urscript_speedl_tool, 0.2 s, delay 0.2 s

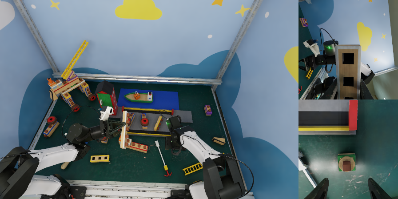R 165 857 355, 3 98 19, 100 -2 -3, 62. L -90 625 354, 96 -23 19, -18 -95 -23, 31. Camera 901, 3 78 62, 100 -3 0

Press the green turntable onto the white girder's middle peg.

speedl(in_tool([-0.001, -0.001, 0.031, 0.00, 0.01, 0.00]), a=5) # right
rq_move(84) # right
speedl(in_tool([0.000, 0.002, 0.000, 0.00, 0.00, 0.00]), a=5) # left
rq_move(255) # left
